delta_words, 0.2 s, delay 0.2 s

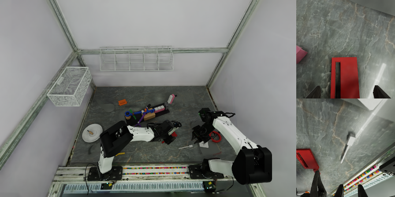R 302 757 277, -27 95 -15, 51 0 -86, 19. L 167 823 345, 57 76 31, 50 -3 -86, 71. Camera 871, 1 77 64, 100 -1 0

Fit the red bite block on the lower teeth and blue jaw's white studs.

R right 0 open 1 L right 7 away 8 tipaway 2 ccw 2 tipright 1 open 1
